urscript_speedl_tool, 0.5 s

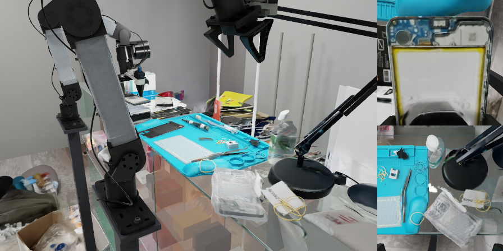R 116 65 615, 38 89 23, 51 1 -86, 92. L -228 281 1115, 15 97 -19, -79 0 -62, 76. Camera 371, 0 34 94, 100 0 0

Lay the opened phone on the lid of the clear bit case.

speedl(in_tool([0.000, 0.000, 0.000, 0.00, 0.00, 0.00]), a=5) # right
rq_move(0) # right
speedl(in_tool([-0.010, 0.000, 0.020, 0.00, 0.00, 0.00]), a=5) # left
rq_move(89) # left
